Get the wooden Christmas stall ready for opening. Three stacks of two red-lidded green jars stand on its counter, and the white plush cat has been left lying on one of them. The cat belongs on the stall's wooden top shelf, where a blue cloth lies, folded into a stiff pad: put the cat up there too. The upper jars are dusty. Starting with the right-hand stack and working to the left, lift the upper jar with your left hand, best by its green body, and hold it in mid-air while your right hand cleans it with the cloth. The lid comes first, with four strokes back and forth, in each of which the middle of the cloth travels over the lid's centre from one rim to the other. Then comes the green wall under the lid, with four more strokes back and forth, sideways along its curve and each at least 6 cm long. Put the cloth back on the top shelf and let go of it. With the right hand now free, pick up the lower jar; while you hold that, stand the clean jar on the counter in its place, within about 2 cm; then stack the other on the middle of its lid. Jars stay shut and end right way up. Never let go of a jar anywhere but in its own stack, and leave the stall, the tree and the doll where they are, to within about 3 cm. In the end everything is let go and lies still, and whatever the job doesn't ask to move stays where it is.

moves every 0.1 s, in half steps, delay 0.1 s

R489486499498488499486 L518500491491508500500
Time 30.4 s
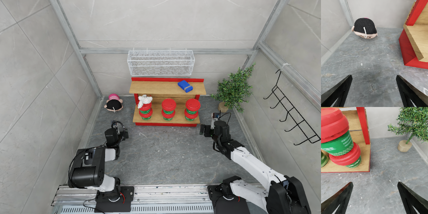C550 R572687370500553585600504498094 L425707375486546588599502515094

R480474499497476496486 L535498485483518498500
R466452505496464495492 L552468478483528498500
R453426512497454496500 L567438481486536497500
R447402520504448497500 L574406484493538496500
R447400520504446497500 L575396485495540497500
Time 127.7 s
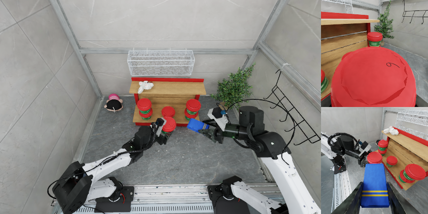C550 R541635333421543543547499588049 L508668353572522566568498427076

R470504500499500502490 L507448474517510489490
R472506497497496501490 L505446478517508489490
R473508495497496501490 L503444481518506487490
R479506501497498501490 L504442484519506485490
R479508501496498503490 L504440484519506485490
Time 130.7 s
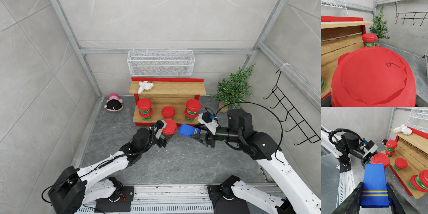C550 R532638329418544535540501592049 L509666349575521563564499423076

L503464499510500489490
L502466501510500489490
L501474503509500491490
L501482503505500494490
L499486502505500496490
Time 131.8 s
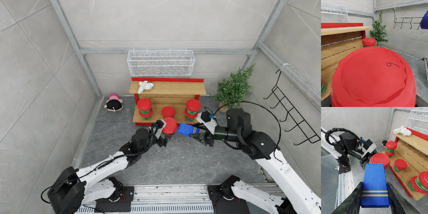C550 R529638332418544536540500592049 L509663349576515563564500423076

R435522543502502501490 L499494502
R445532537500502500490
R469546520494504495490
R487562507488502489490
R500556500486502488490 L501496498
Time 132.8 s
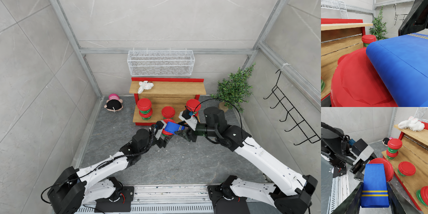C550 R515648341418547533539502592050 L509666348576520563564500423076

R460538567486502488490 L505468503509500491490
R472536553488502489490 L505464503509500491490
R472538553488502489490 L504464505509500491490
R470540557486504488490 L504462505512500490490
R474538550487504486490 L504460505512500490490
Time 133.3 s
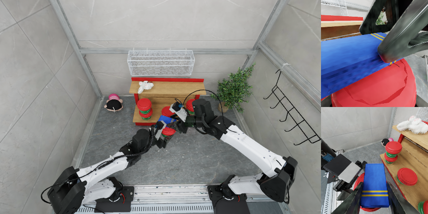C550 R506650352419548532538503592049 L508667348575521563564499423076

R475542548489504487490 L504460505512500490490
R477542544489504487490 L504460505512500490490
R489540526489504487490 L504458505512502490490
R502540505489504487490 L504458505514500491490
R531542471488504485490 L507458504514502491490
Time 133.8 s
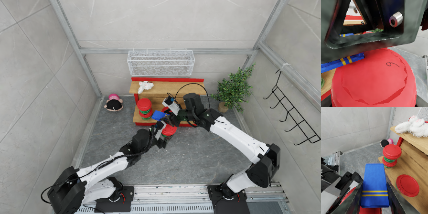C550 R499651360419549531539505592049 L508667348575521563564498424076

R548544446487504482490 L507456504514502491490
R567546424485504481490 L504456505514500490490
R572548414483502480490 L502456510514498490490
R567550420481500481490 L502456510514496490490
R567552420481500481490 L501458512512496490490
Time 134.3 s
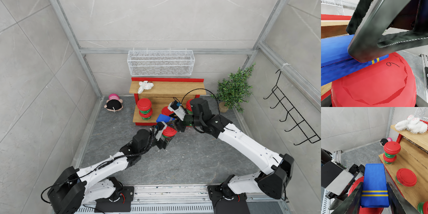C550 R507650351420549534541503591049 L510667347577521560561499421076

R568554418481500481490 L501460512512496490490
R565556423481500481490 L499460511512494490490
R564550425481500481490 L499460511512494490490
R559548429482498484490 L498462512510494489490
R540540458485498485490 L498462512509494491490
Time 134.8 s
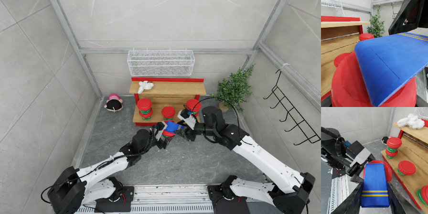C550 R517649339420548535541503591049 L510666347578520560561499421076

R522530484489498490490 L498464512509494491490
R494528520489498490490 L499464511509494491490
R476526542490498493490 L499464511509494491490
R461526558491498491490 L500464509509496491490
R453526568493498492490 L501464507509498491490
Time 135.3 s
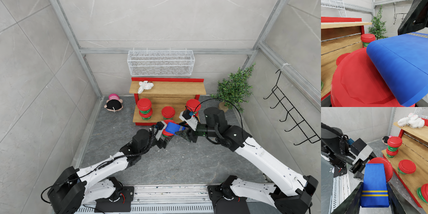C550 R516649340419549534540504591049 L509667348576520562563500422076

R463532558491500491490 L503462506509498491490
R467534555492500489490 L503460506510500489490
R465536558490500488490 L503460506512500490490
R470536554490500488490 L503458506512500490490
R470538554490500488490 L504458505512500490490
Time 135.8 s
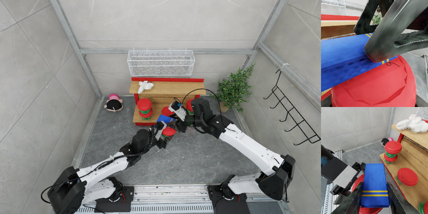C550 R504650354419549532539505592049 L509667348575521562564499423076

R471540550489502487490 L506458505512500490490
R484538530490502486490 L506458505514500491490
R499538506491502486490 L504458505514500491490
R528540467490502486490 L503456506514500491490
R548544446487502482490 L503456506514500490490
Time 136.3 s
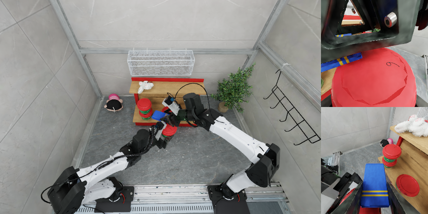C550 R500651360419549532539505592049 L509667348576521562563498423076

R564544425485502481490 L503456506514500490490
R572546414483502480490 L502456510514498490490
R566548422482500482490 L501458512512496490490
R566552422482500482490 L501458512512496490490
R567554420481500481490 L499460511512494490490
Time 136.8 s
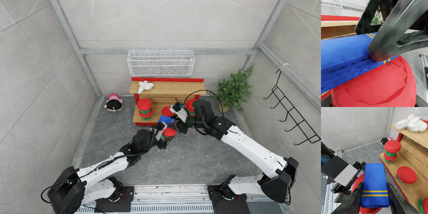C550 R509650349420549534541504591049 L510667347578520560561499421076

R561554426481500481490 L498460512512494490490
R561548426482498482490 L498460512512494490490
R559548429484498483490 L498462512510494489490
R553532442487498486490 L498462512509498491490
R544516455490496493490 L498464512509502491490
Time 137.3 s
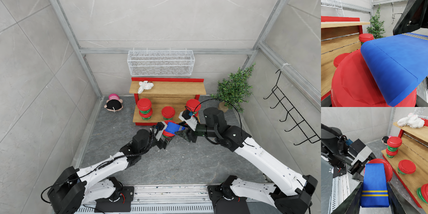C550 R518649338420548534541503591049 L510666347578520560561499421076

R536490462496492498490 L506466505507516495490
R531466462503486504490 L515472497505530496490
R543470452504484505490 L517474489504544497490
R554474445508480506490 L517478484501552498490
R551486459512486506490 L514486482500556500490
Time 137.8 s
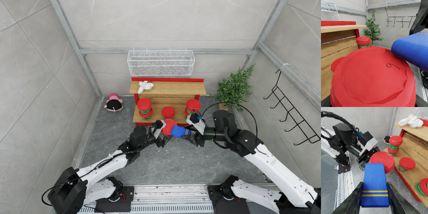C550 R524646332418547532538504592049 L509663347585516551551500414076

R540502476516492508490 L513496480498558504490
R515540488510494503490 L511504479495556504490
R499552497508496502490 L509508478493552505490
R493540501508496502490 L507510479493542505490
R495526502507498504490 L506512485490532506490
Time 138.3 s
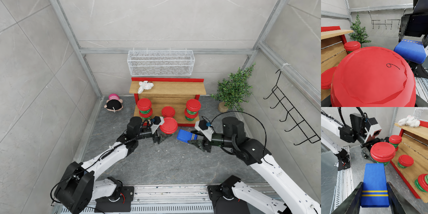C550 R531653329416544533537502593049 L510660346596514524524502403076

R496514500507498504490 L505512491490522506490
R498512499508498502490 L503514499488514505490
R498512499504498500490 L500516504488510505490
R500510500 L499518506487508507490
R501510498 L501516507487506507490
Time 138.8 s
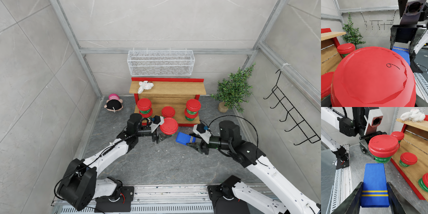C550 R530657329416543532536501593049 L510660345598514516516503401076

R502510496503500499490 L501514507487504507490
R500510496501500498490 L501514507487502504490
R500508496 L500516509487500504490
R502504496 L500518509486500506490
R503502499 L501518507487502504490
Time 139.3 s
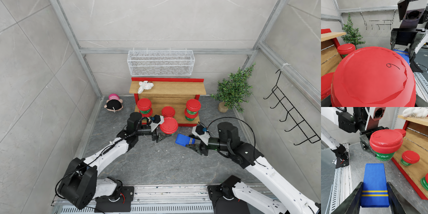C550 R530660328416545532536501593049 L510659346598514515515504401076

R503496499 L501516507487502504490
R503496499 L501516507487502504490
R503496499 L501514507487502504490
R503496499 L501514507488502505490
R503496499 L502514505487502504490
R503496499 L502514505487502504490
R503496499 L502514505487502504490
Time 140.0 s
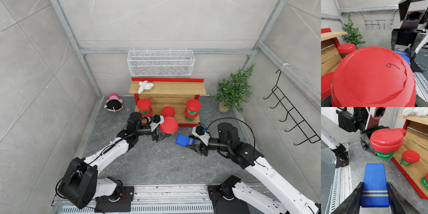C550 R530661328416544532536501593049 L510660346598514516515504401076

L502514505487502504490
L502514505487502504490
L502514505487502504490
L500514504488502505490
L499512502491500504490
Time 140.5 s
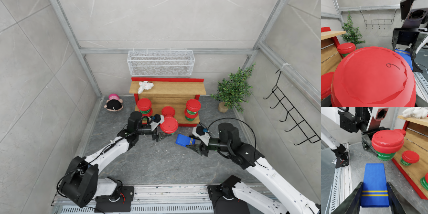C550 R530660328416544532536501593049 L510660347598516515515501401076

L499508497494500503490
L499506497
L501504498
hold
hold
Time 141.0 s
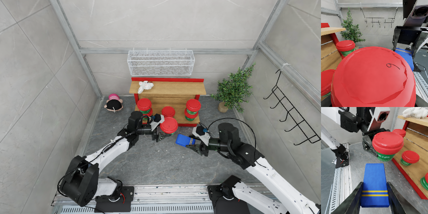C550 R530660328416544532536501593049 L510661347597517515515499401076

hold
R486498510498498499490 L498500499
R471494521497498496490
R461488527
R454478528499498497490 L497498501498502499490
R461472523
R467464519505504503490 L497498501
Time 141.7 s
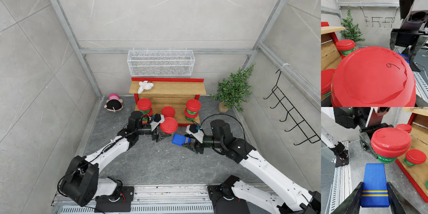C550 R524663331418550528534503594049 L510661348597517514515498401076

R479468514505504503490
R486472513504504505490 L502502496
R490466515504502505490 L502502483500514500490
R491462518503500504490 L500502470500526500490
R500458534504492502490 L500504466498542499490
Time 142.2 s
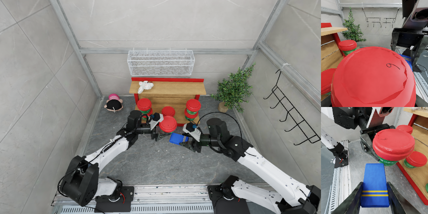C550 R522661332419551528534503594049 L508660349597517515515499401076

R512456547502486501490 L501506460497556501490
R525462560504472500490 L502512462495564502490
R531468561506460501490 L501516455491570500490
R521476551510446507490 L500518444488568498490
R508486536509436514490 L496520435484562496490
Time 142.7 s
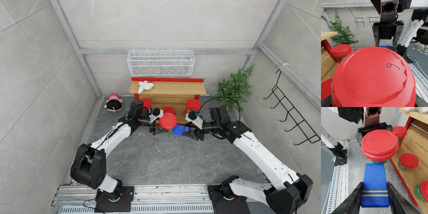C550 R528658345418553520527504596049 L509659352598520492491505401076

R492492523505438521490 L492518421481550497490
R482492522505444525490 L491510414478540495490
R476486524503458529490 L495502414475530492490
R474480529505470530490 L502494422473522491490
R479476523502482526490 L511490445474516489490
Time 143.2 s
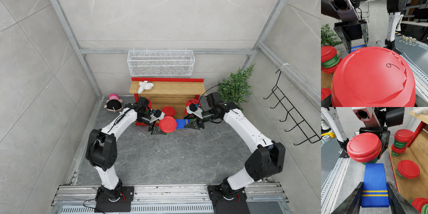C550 R528661357412547497499503600049 L508663347592524471468507405076

R485478519501488521490 L516488465474512489490
R493484501499494515490 L514486487476504490490
R498490486497498510490 L510488503476498490490
R499496459493506505490 L503488504476488490490
R497498433490512502490 L496490500476480490490
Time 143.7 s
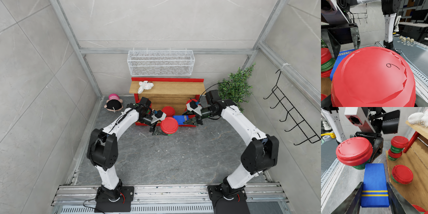C550 R528661361410543499498497600049 L510663348593523470468505405076

R489492413488524501490 L489486494483468489490
R479480410489532499490 L488472498490458488490
R473474423488540501490 L492472511496450491490
R471474440486546502490 L497474528501444494490
R471478451485544503490 L505482539502446496490
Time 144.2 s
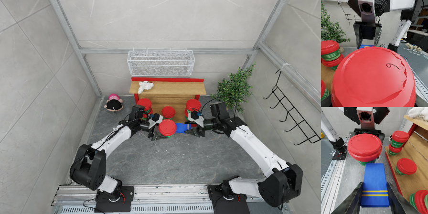C550 R529661346414548517517496598049 L507663345598518489489498401076

R473482461487540504490 L509490539499450497490
R477486466490530506490 L514494525497462496490
R477488466493520505490 L515498510497470496490
R476488467496510507490 L512500490499484497490
R475488471498506508490 L508498475501496498490
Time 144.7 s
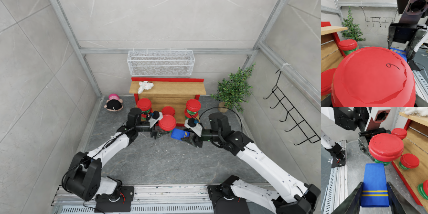C550 R524659335418550529533500594049 L508662351597518515516498401076

R483488489499504506490 L503498463501512498490
R491486504498502504490 L501500455501524498490
R503482529497494501490 L498504456500538500490
R514478546496488498490 L496504455500554500490
R526474563501474498490 L500500462498564499490
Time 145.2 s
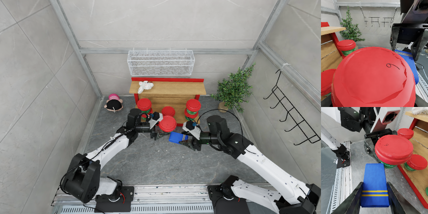C550 R522659334417550523529505596049 L508661351598518509509500400076

R535474568505464498490 L502506454495572497490
R526482559509450505490 L501512437490572497490
R513488540508440511490 L497516428484566496490
R493492526506440519490 L492516419480552494490
R483492520505444525490 L492512412478542495490
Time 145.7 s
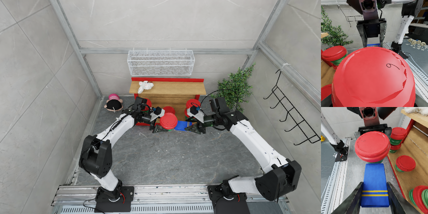C550 R530658351416553511515504599049 L509660352596522481479507402076

R477486522503458529490 L495504414475530492490
R474480529505470530490 L503494420473522491490
R478476525502482526490 L512488443473516491490
R484478518500488522490 L516486461474514489490
R491482500499494515490 L513486484474506489490
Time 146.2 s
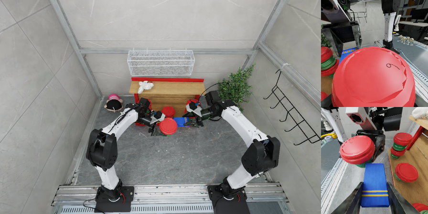C550 R528661359410544496496501600049 L509663346592524468466506406076

R497490485497498510490 L508486502476498490490
R497494458495504506490 L501488503476486490490
R497498433492512503490 L495490502477478488490
R489492413488524501490 L489486494483466489490
R480480413489534499490 L488472501490458488490
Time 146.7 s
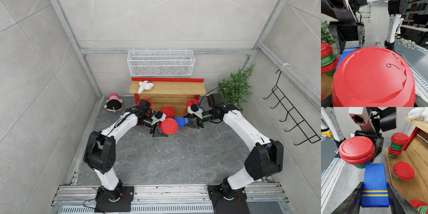C550 R530663357411545504503497600049 L510665346594521474474500404076

R473474423488542501490 L491470513497450489490
R471476440486546502490 L497474528501446494490
R470478450485542503490 L505482539502446496490
R473480461487538504490 L509488539499450497490
R476486467491530504490 L515494524499462497490
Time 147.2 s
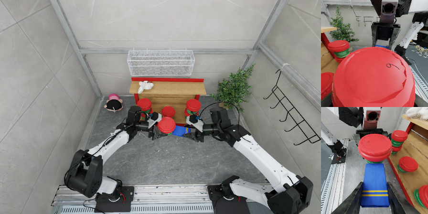C550 R526660341416549524526497597049 L507662348598518502502499400076

R478490464493520505490 L515498510499472497490
R477490466496510507490 L514500491499486497490
R475488469498504508490 L508500475499496497490
R483490489498504508490 L504500475
R490492506497506505490 L502500479
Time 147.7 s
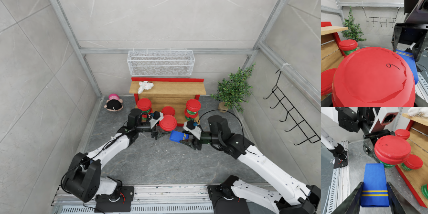C550 R522659333418549529533500595049 L509661350597517514515498401076

R516502499500506509490 L504502479
R535512489502506510490 L507502479
R535512485502504510490 L507502479
R535494480502500510490 L504502484
R528484481501496507490 L499502488
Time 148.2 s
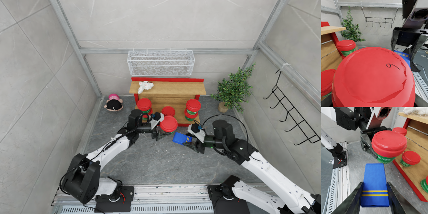C550 R527661331417546532537500593049 L510661349598517513514497401076

R531490480 L498502490
R528498476497494501490 L498502490
R519502476496494500490 L498504490
R514502478494494499490 L498504490
R512500481494494499490 L498502490
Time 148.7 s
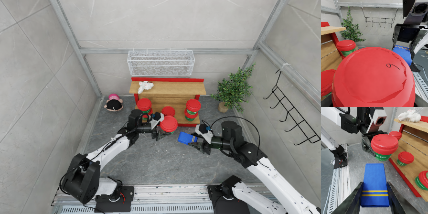C550 R533658329416543534538499593049 L510661349598517513514497401076

R513496484494494499490 L498504490
R513488484 L497504492
R512480481 L497504492
R507478483 L497502492
R503480486 L497504492
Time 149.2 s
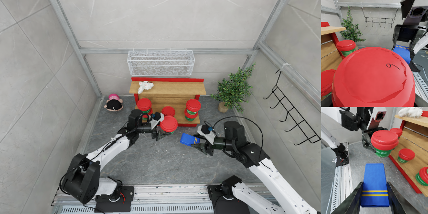C550 R536658328417545533537501593049 L510661349598517513514497401076

R499486488 L497504492
R498486490 L497502492
R497484492 L497504492
R499484493 L497504492
R499484493 L497504492
R499484493 L497504492
R497484494 L497504492
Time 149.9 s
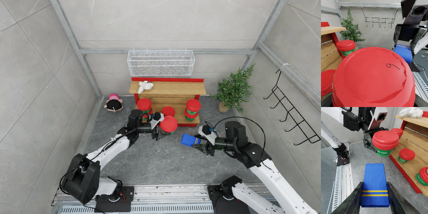C550 R536658327417545532536501593049 L510661349598517513514497401076

R497484494 L499502493
R498486495 L500498496
R498490495 L502496496
R498492495
R498492495
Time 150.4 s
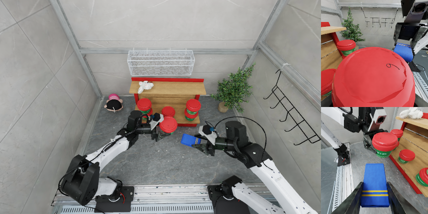C550 R536657327416545532536501593049 L509661348598517514515498401076

R498492495
R497492496
R497492496
R497492496
R500492496
R500490496
R499492497
R499494497
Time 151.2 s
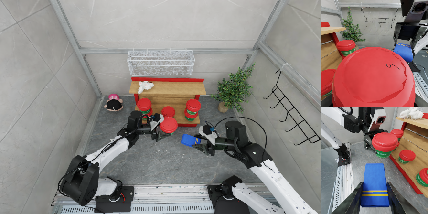C550 R536657327416544531536501593049 L509661348598517514515498401076

R499494497
R499494497
R499494497
R499494497
R500496500500502500490 L491500513503488499490
R502498501498504499490 L481500524505476498490
R512490520493516496490 L468508535505460498490
R525482538488528494490 L456512545504450497490
R531458552489538494490 L459512544504450497490
